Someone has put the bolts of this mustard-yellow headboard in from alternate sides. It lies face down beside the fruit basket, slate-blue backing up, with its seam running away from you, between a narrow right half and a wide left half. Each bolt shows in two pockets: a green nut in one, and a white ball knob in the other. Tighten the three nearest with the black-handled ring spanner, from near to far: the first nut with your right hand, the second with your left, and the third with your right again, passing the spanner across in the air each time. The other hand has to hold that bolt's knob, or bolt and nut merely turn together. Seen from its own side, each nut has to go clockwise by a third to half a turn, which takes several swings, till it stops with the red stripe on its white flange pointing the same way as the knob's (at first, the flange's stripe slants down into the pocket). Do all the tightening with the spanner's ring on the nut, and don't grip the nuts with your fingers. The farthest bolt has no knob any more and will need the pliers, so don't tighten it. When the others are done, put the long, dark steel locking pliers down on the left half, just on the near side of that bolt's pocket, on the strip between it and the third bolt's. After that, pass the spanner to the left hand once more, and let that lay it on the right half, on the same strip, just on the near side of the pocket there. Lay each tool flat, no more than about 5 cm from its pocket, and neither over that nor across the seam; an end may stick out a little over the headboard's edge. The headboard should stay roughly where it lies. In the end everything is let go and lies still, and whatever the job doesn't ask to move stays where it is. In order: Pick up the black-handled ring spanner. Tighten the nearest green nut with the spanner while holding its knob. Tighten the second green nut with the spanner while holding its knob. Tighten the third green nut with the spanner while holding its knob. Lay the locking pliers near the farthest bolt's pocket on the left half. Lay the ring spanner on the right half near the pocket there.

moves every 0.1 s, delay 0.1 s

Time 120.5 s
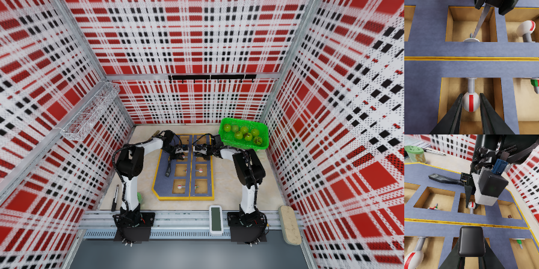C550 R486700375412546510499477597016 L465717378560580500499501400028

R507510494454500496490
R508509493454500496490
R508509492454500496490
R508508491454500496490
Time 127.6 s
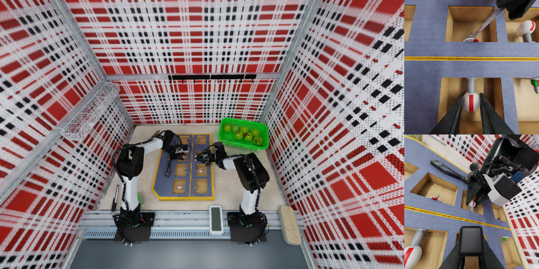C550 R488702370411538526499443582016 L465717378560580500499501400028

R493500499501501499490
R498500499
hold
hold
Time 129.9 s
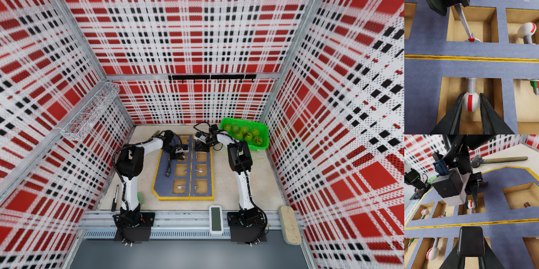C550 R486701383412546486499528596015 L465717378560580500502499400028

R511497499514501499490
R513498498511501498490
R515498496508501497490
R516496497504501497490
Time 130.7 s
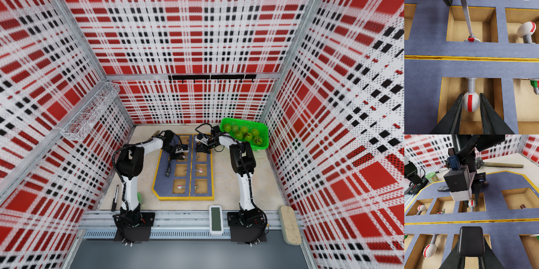C550 R489701382411545490498518598015 L465717378560580500500500400028

R518487501503501498490
R513495498501500498490
R509503496499500497490
R508502497
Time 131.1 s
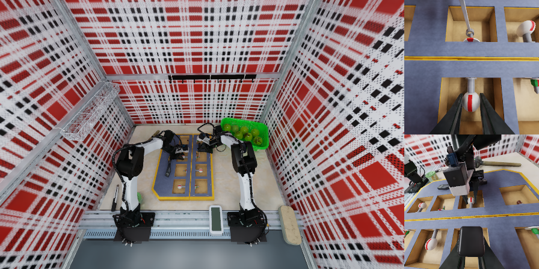C550 R491700382411546491499518598015 L465717378560580500499501400028

R507502497
R508502498
R508501498
R509501499
R509502498
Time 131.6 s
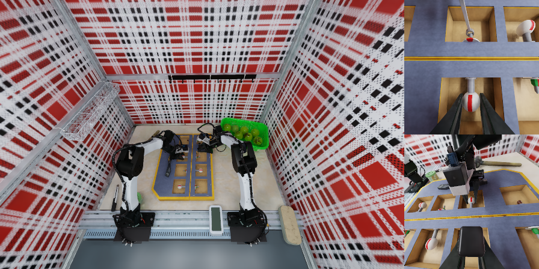C550 R491701382412546490498518598015 L465717378560580500499501400028

R507501498
R505500499
R503499499
R501498500
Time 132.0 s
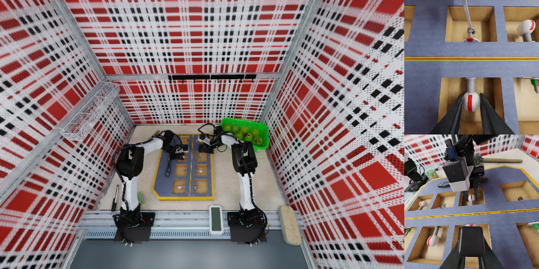C550 R493702382413548490499519598015 L465717378560580500499501400028

R500497500
R500497500
R500497500
R500497500
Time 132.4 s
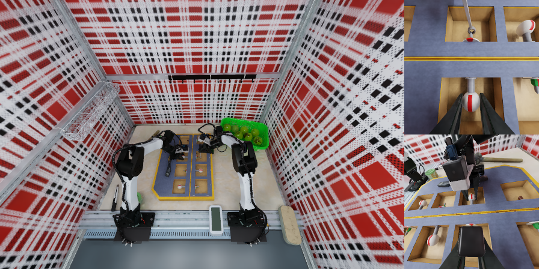C550 R493702381413548490499519598015 L465717378560580500499501400028

R500497500
R500497500
R500497500
R500497500
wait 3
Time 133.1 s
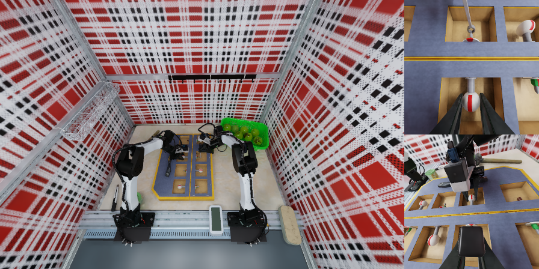C550 R493701382413548491499518598015 L465717378560580500499501400028

hold
R505490504509502499490 L501496498499500497529
R509479509518503497490 L501492494499502495529
R511464514531509493490 L494482498499499488525
R509454520541513490490 L486473504500496482500
R510458519544518488490 L473464510500481483500
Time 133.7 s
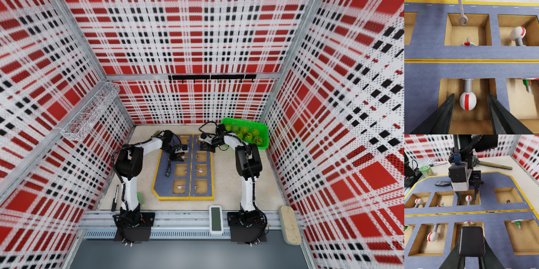C550 R497691382415553507505496600015 L463713376566575499500498400056

R509464522544521487490 L466458514500467486500
R510474520542522487490 L471460506498455494500
R513477521541523487490 L478462504498448500500
R515475520542524487490 L478472501497445504500
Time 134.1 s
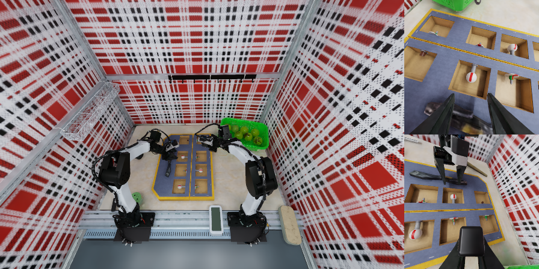C550 R500681382425554538516459590015 L453702375569570518530495405056

R516469520545524488490 L475481500495444506500
R516465518547524489490 L471491499495442505500
R517462516548525490490 L467497499496441506500
R517469515547525490490 L465505495496441506500
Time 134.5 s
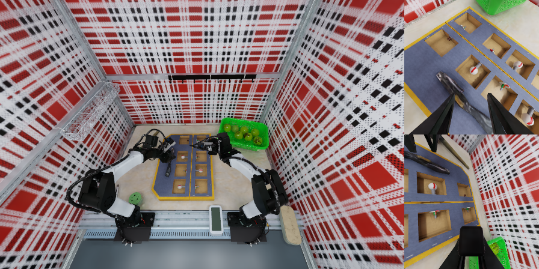C550 R504676382444541572521423560015 L448694368546576545575493435056

R516476513546525490490 L464508494497441506500
R516481508543524491490 L465520492496444508500
R516484503541522492490 L467531488495447509500
R512498500530517492490 L476527492496459508500
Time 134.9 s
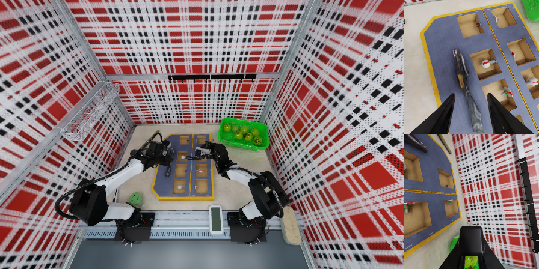C550 R506677381459521589516406530015 L444696364521581555595495471056

R508507499520512493490 L484520497498469507500
R504501501511507498490 L491508504502482504500
R502495503506503501490 L496497509505492502500
R501491503504502503490 L497494512506496501500
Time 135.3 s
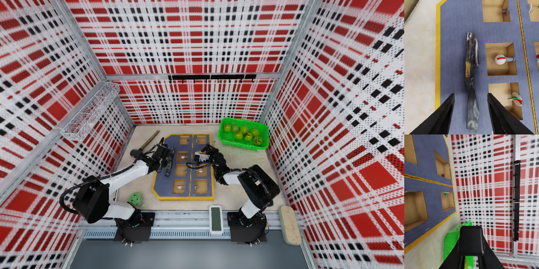C550 R508681380467512594508401515016 L441702360505584553600498495056

R501493503504502503490 L497494512505497502500
R501492503504502503490 L498494511505497502500
R501492503504502503490 L498494511505497502500
R501493503504502503490 L498494511505497502500
R500492503504502503490 L497494511505497502500
R501493503503502503490 L498494511505497501500
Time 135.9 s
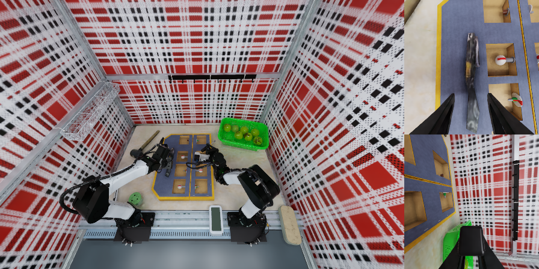C550 R508681380467511594508401515016 L441702360504584554600498495056

R501496503502502502490 L499496509504498501500
R500499502 L500498507503499500500
L500500504
L500502502
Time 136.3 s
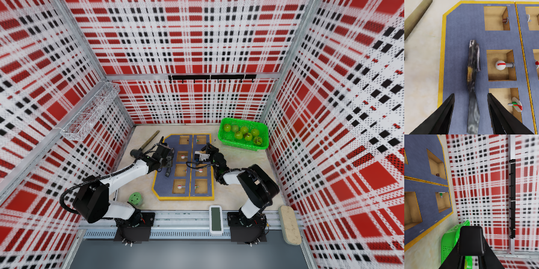C550 R508680381468508594510401512016 L441700362502582557600499497056

hold
R498498500 L500502499
L500502498
L500501498
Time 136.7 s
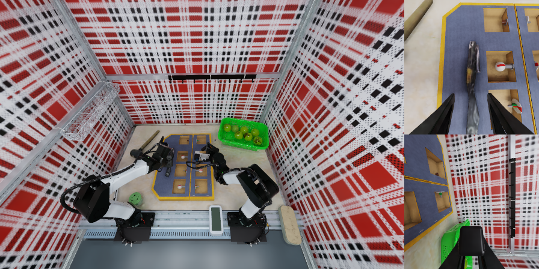C550 R508679381469508595510401512016 L441700363503581558600499497056

L500502498
L500501498
L500501498
L500502498
L500501498
L502512508501502500500
L505522518502504499500
L504533522501504499500
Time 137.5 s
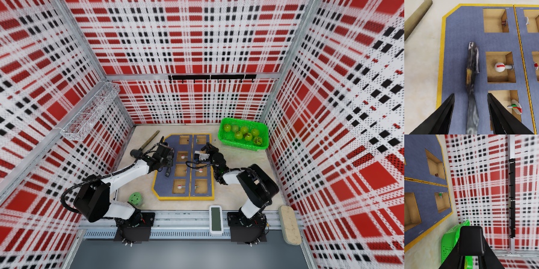C550 R508679381469508595511401512016 L442702365503581559600499496056

L500538520499503500500
L499530513499502500500
L499521508499502500500
L501506505
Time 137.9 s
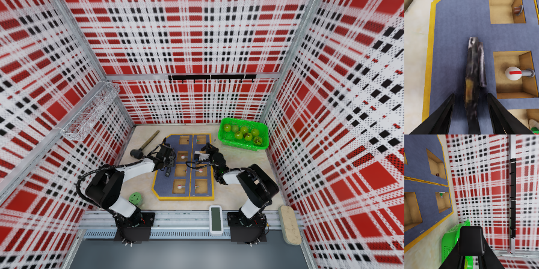C550 R508680381469509595510401512016 L441712369502582557600500496056

L501498503501501500500
L500498500
hold
hold
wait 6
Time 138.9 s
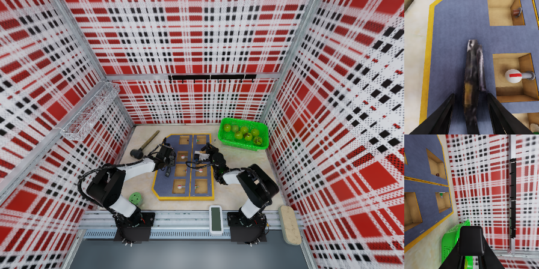C550 R508680381469509595510401512016 L442712370503582558600500495056

hold
hold
L500499500500500499460
L500498501500500499460
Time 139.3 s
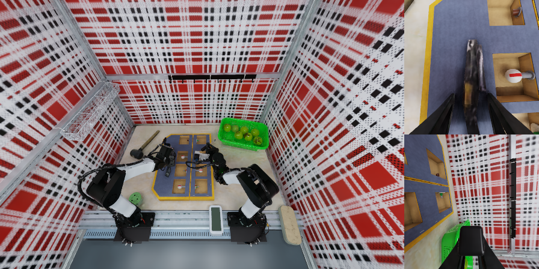C550 R508680381469509595510401512016 L442712370503582558600500495038

L500499501500500499462
L501499500500500499475
L501499500500500499475
L501499500500500499475
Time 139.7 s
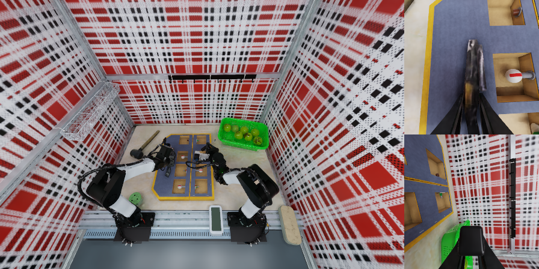C550 R508680381469508595510401512016 L441712370503582557600500495026

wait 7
L496482493497500502490
L493465486493500503490
L496447492497500502490
L501434506504500498490
L505453515508500497490
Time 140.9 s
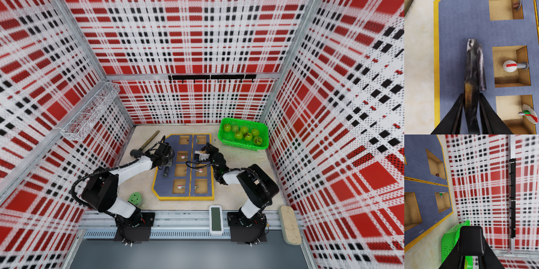C550 R508679381469508595511401512016 L440701366502586551600501494026

L505477516508499498490
L503495511505499500490
L502498510504499500490
L502498510504499500490
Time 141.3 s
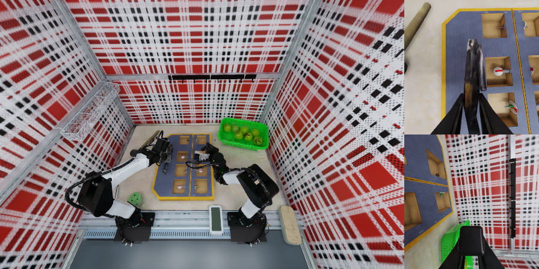C550 R508679381469508595511401512016 L441696368504584554600499494026

L502498510504499500490
L502498510504499500490
L502498510504499500490
L502497510504499500490
L502496509504499500490
L502495508504499500490
L501495507504500500490
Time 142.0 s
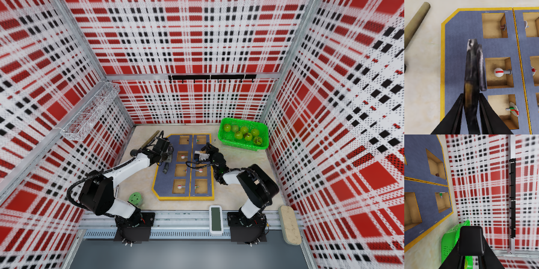C550 R508679381469508595511401512016 L441697369503583555600500494026

L501496504
L501497502
hold
hold
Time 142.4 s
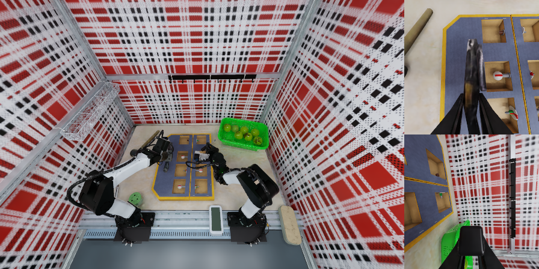C550 R508679381469508595511401512016 L441696370503582557600499495026

hold
L510501506499518500490
L520503513497535501490
L523506520497548501490
L525505523498555500490
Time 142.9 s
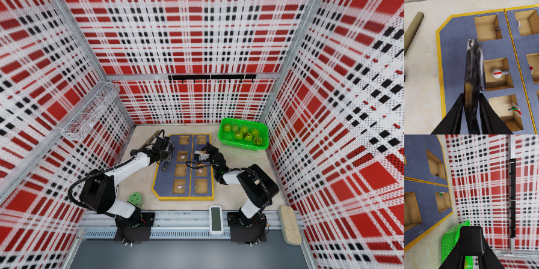C550 R508679381469508595511401512016 L443698373513584552597502474026

L522505519499556498490
L521505514498556497490
L520506507496556496490
L519508501494555495490
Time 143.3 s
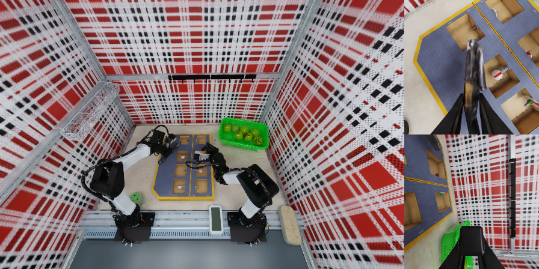C550 R508679381469508595511401512016 L445700382530585543578504437026

L517509495491555494490
L516508489489554493490
L515505491488552492490
L515502491488550490490
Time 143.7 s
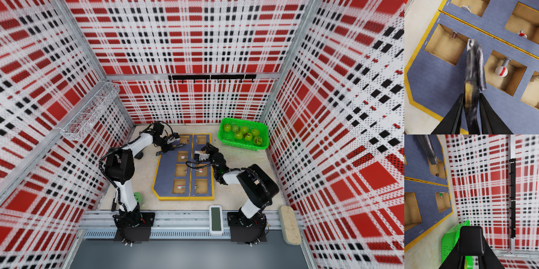C550 R508679381469508595511401512016 L446704391543588522540504408026

L515507500491541490490
L515513505494533490490
L513521497493518490490
L511527490491507490490
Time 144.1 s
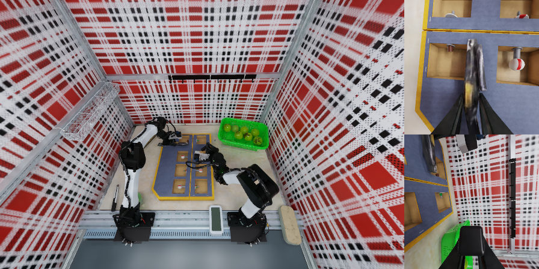C550 R508679381469508595511401512016 L448708402547588509503508400026

L509520478488502490490
L508516476487501491490
L509508477488501493490
L510501478490501493490
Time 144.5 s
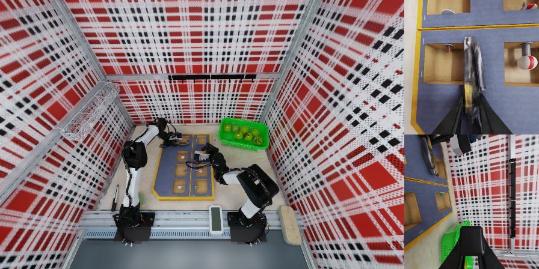C550 R508679381469508595511401512016 L449711403549587507500508400025

L510501478490501494490
L509501478490501494490
L508501478490501494490
L507501479490501494490
L507502479489501494490
L507501479490501494490
L507501479490501494490
L507501479490501494490
L507501482491500494490
L505501485492500496490
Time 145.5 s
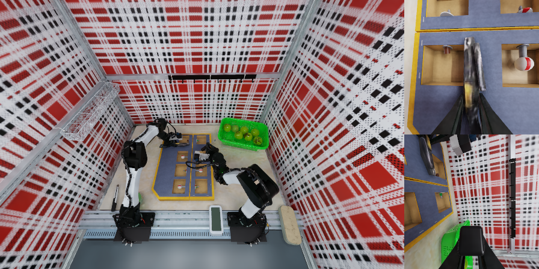C550 R508679381469508595511401512016 L450712402552585505500507400025

L503500488494500498490
L501500493496500499490
hold
L500499502
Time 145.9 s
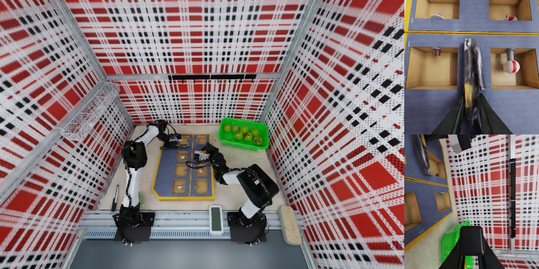C550 R508679381469508595511401512016 L451712398554584499499499400025

L500499504
L500499505
L500499505
L500499505
L500499505
L500499504
L500499504
L500499504
R489505506499502500490 L500499504502500501518
R477509512498505499490 L500499504502500501518
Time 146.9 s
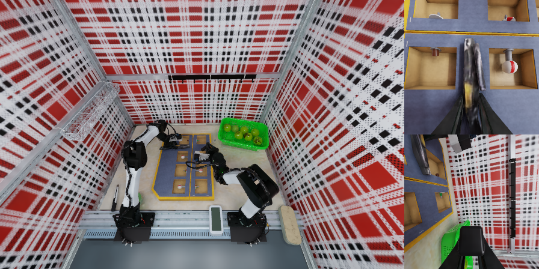C550 R508679381469508595511401512016 L451712397554584499499499400025

R458511518497504498490 L498492503502500500516
R448516520496504498490 L495490499
R454516518496503498490 L494483498499497499500
R461516515496502498490 L494475498498495497500
